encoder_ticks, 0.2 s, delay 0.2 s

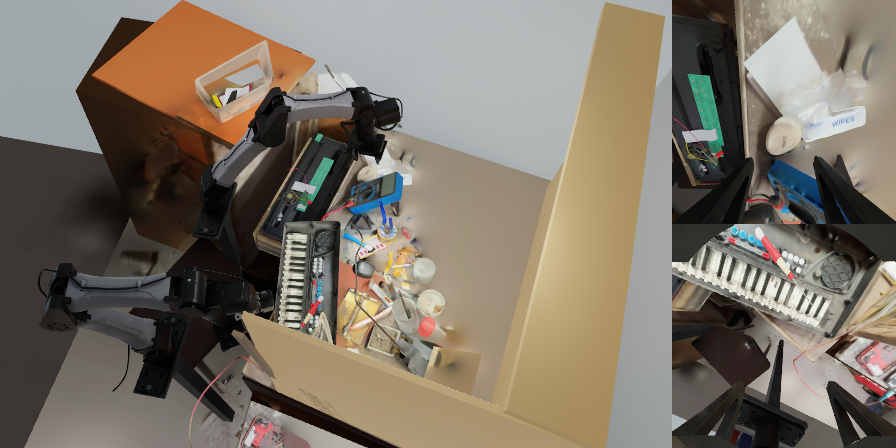R joints 14 66 57 -67 -3 -15, 212 -161 238, 21 12 -97, 50 -87 0, 92. L joints 25 134 125 -73 1 -57, 440 439 177, 11 5 -99, 98 -14 10, 65. Camera 504 -511 1355, -9 51 -86, 99 17 0
2206,2798,2693,1288,2011,1875,92,2337,3578,3473,1214,2058,1401,65

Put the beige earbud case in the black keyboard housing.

2206,2798,2698,1289,2012,1874,92,2326,3601,3479,1187,2025,1397,66
